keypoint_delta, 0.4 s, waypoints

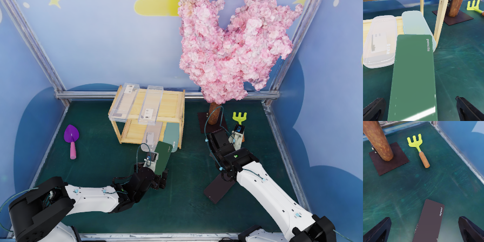R 201 699 415, 36 69 63, 89 -4 -46, 91. L -98 820 406, 32 50 80, 94 -4 -35, 92. Camera 890, 1 78 63, 100 -1 0

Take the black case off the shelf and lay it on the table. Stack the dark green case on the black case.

R540456528458492503481500534 L495518506505494503497493507
